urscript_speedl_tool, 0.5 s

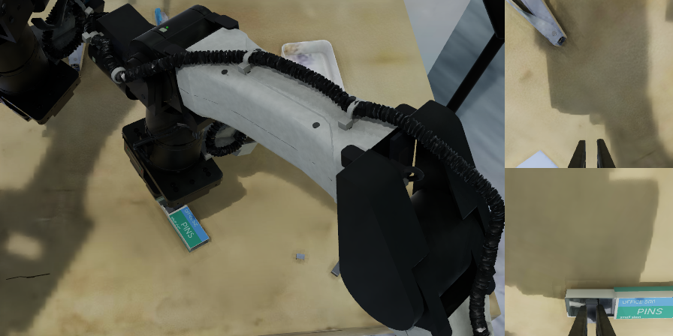R 0 681 362, -2 100 -3, 55 -1 -83, 8. L -148 644 446, 8 97 23, 84 6 -54, 10. Camera 703, 12 85 51, 99 -14 0

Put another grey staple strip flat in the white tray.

speedl(in_tool([0.001, 0.000, 0.001, -0.01, 0.00, 0.01]), a=5) # right
rq_move(253) # right
speedl(in_tool([0.000, -0.001, 0.004, 0.00, -0.01, -0.01]), a=5) # left
rq_move(231) # left
